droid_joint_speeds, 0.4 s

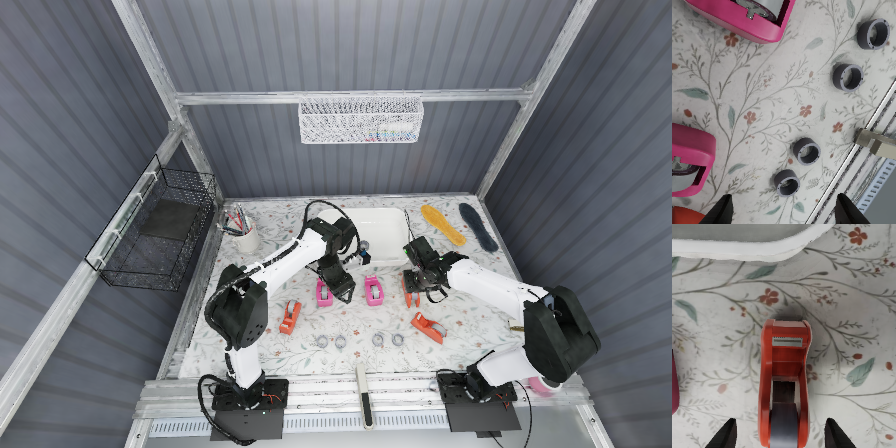R joints 28 85 52 -39 8 23, 282 -182 78, 32 2 -95, 5 -100 0, 50. L joints -39 104 91 -76 20 21, 228 51 141, -24 -25 -94, -83 -45 33, 59. Camera -121 66 886, 63 0 -77, -2 -100 -1

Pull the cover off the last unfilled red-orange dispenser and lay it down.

[0.00, 0.00, 0.00, 0.00, 0.01, 0.00, 0.48, 0.00, 0.00, 0.00, 0.00, 0.00, 0.00, 0.38]
